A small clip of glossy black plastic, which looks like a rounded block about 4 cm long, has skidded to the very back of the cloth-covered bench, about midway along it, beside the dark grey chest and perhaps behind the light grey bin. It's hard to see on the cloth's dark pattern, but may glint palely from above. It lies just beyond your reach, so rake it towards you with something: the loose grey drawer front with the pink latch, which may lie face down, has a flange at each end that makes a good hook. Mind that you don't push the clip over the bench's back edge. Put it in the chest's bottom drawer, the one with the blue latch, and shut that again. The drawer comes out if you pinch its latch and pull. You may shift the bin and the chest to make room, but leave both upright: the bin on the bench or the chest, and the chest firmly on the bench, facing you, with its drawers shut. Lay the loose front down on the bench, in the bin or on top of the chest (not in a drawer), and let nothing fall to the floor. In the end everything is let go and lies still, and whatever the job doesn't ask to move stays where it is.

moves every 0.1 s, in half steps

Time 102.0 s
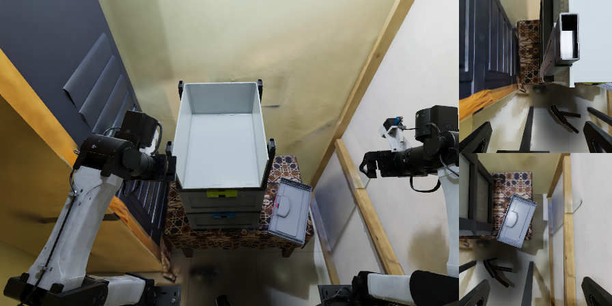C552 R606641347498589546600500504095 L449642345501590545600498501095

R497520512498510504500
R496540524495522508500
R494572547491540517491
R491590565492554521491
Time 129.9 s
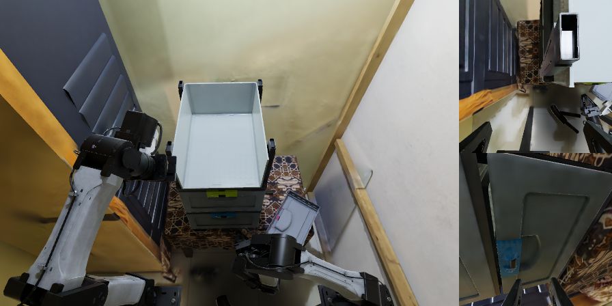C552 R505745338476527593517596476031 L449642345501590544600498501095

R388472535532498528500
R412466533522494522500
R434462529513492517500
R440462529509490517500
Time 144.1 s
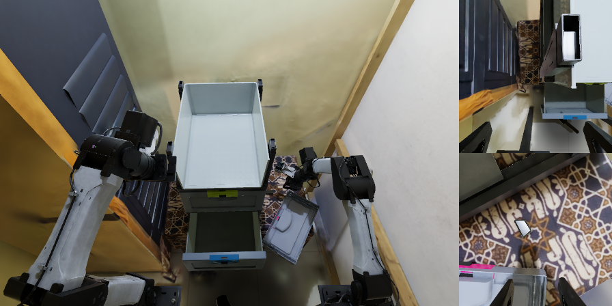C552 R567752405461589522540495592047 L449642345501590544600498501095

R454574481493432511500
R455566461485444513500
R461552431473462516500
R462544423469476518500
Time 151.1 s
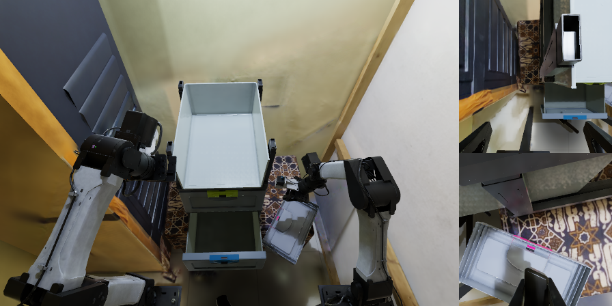C552 R561731372454589505515503599022 L449642345501590544600498501095

R494408368521490488490
R475426355523482486490
R467436352525480484490
R429448383523484486490
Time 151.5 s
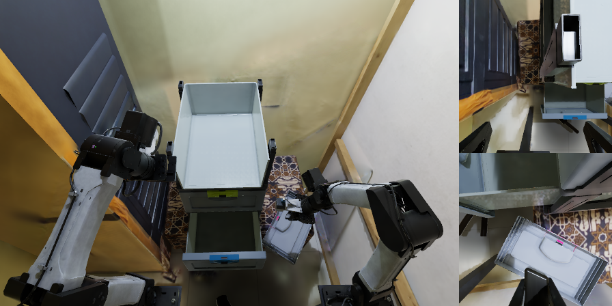C552 R556720345461592506503495600022 L449642345501590544600498501095

R395456412519490489490
R357472463516500493490
R345484494510510497490
R339496524508516499490
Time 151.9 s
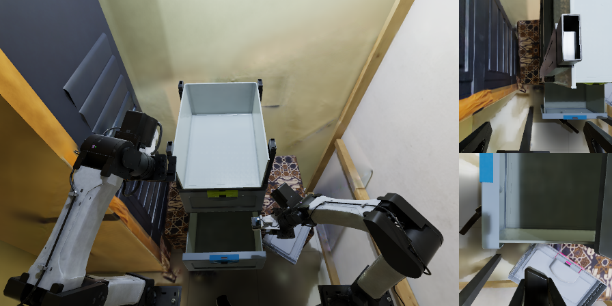C552 R532717334466594506492490599022 L449642345501590544600498501095

R334506539508518503490
R346530534506518504490
R356548529506516506490
R384576527504514506490
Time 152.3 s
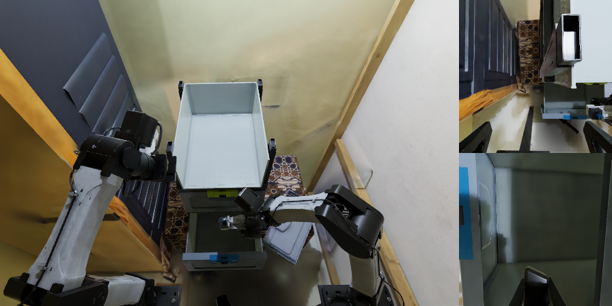C552 R510724336467594508495489599022 L449642345501590544600498501095

R406594527506512506490
R428604528507510508490
R436608529509506509490
R446602530509504511490
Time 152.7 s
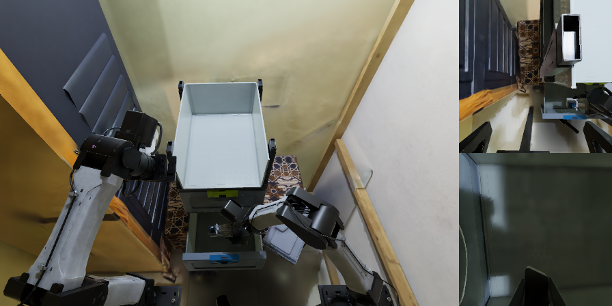C552 R499747337470595508498491600022 L449642345501590544600498501095

R452596532509504513490
R464584529509502513490
R470574526509502513490
R474552524509502511490
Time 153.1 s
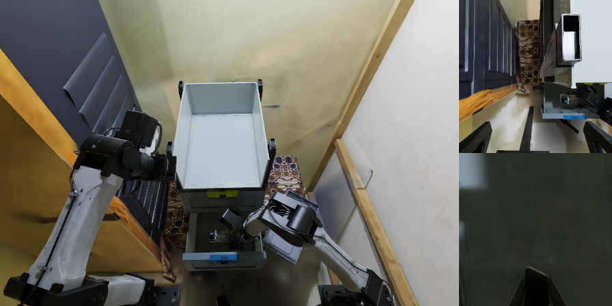C552 R498765338470595508499491600022 L449642345501590544600498501095

R474534524509502511490
R474520524509502511490
R476516522509502511490
R481506519507500510490
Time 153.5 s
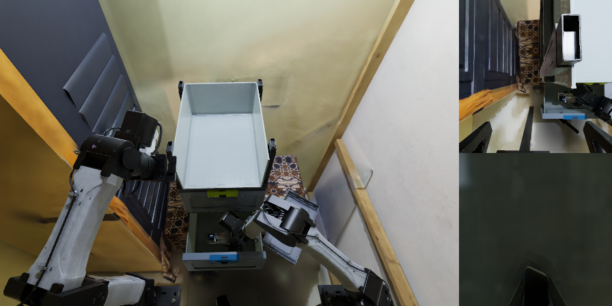C552 R496771339468594510499489599022 L449642345501590544600498501095

R487498515507500508490
R487494513504500506490
R491496513504500506490
R491494513
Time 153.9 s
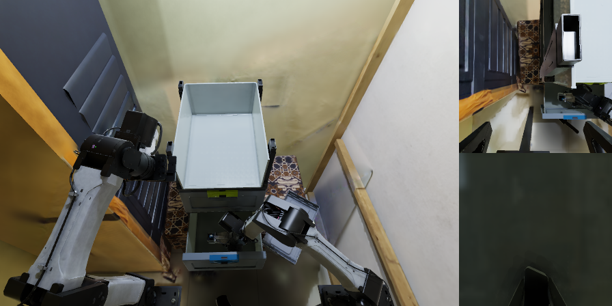C552 R495771339467594511499488599022 L449642345501590544600498501095

R491494511
R493496509
R495496508
R496496506
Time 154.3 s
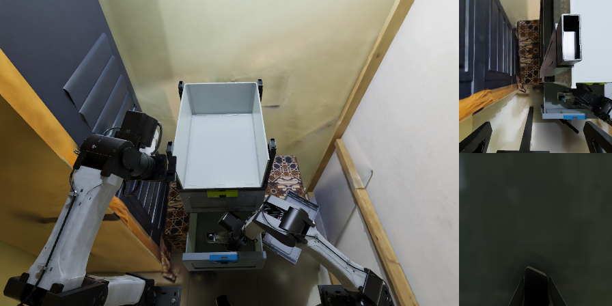C552 R494771340465593512499487599022 L449642345501590544600498501095

hold
hold
hold
R500500500500500500524
R500500500500500500524
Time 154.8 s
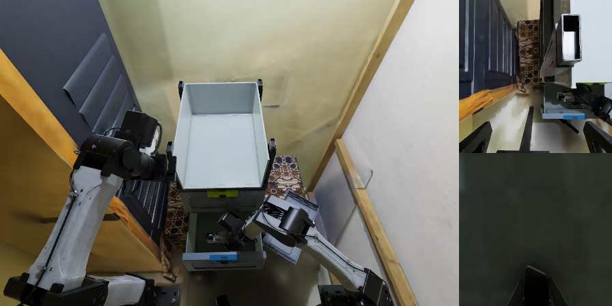C552 R494771340465593512499487599033 L449642345501590544600498501095

R500500500500500498520
hold
hold
R506504498
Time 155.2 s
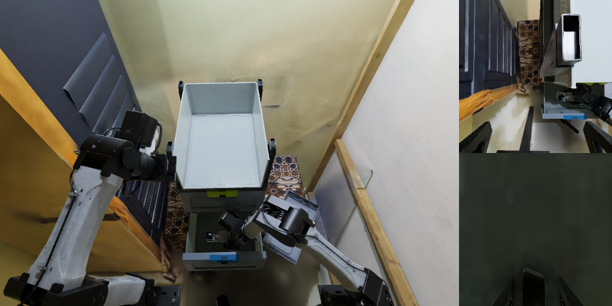C552 R493770341464593513500486599044 L449642345501590544600498501095

R514480493
R519458493
R525420490
R518376495
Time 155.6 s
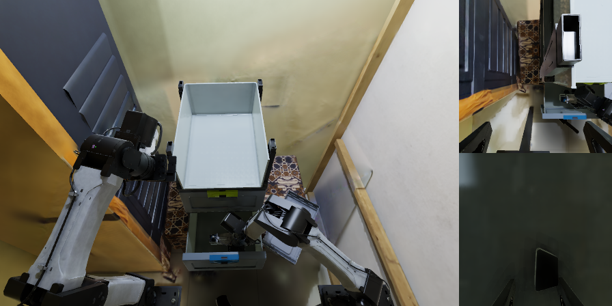C552 R499768337469595510499489599044 L449642345501590544600498501095

R506340506507500508500
R507330508509500507500
R522332498512498503493
R539340487514498497493
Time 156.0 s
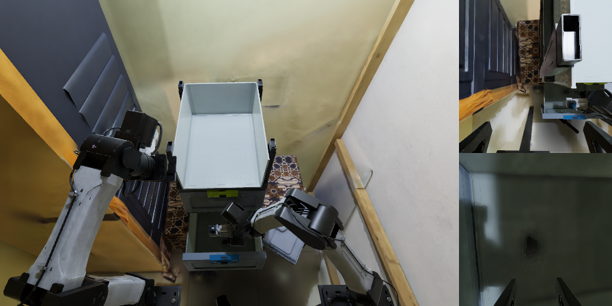C552 R499742338465592515499484599040 L449642345501590544600498501095

R551350464525494492486
R552356448537492489490
R548396416551488486485
R540432399561488483489
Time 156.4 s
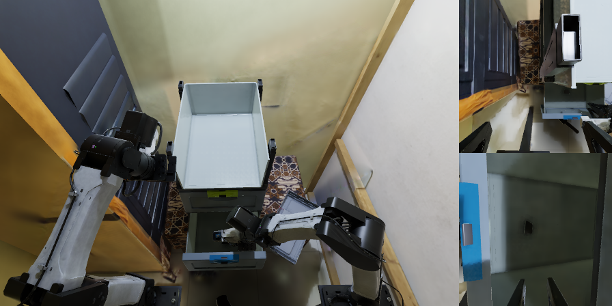C552 R505722328467590529492467594021 L449642345501590544600498501095

R540468393569490483486
R537480403575494486491
R526490424578498496487
R517498439581502504491
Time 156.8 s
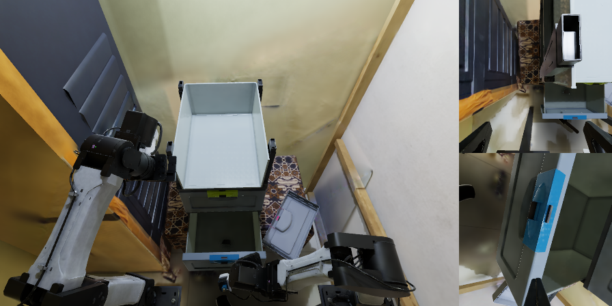C552 R510723306472580553472441575001 L449642345501590544600498501095

R506526471567506509500
R506554496555510508500
R503542516539512511500
R495522518527510516500
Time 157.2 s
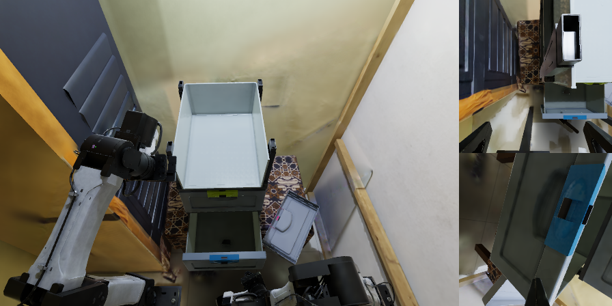C552 R514734302475566570467426558000 L449642345501590544600498501095

R483492509518506521500
R480482505511506519500
R486480505507504516500
R492484505507504512500
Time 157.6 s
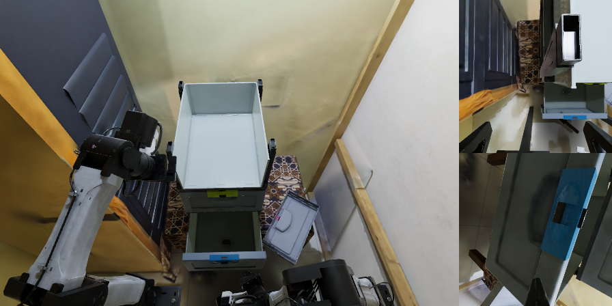C552 R512734302472562573471422555000 L449642345501590544600498501095

R494486502505504508500
R498488504504504506500
R498490502504504506500
R500492502
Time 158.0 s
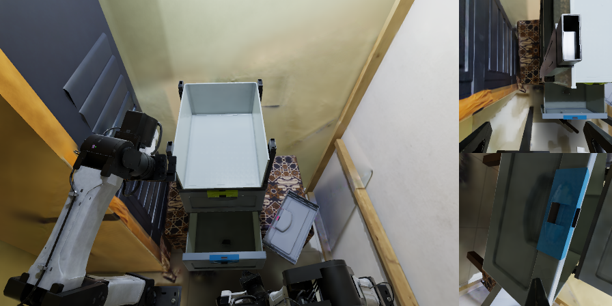C552 R511733303471560575474420554000 L449642345501590544600498501095

R498494500
hold
hold
hold
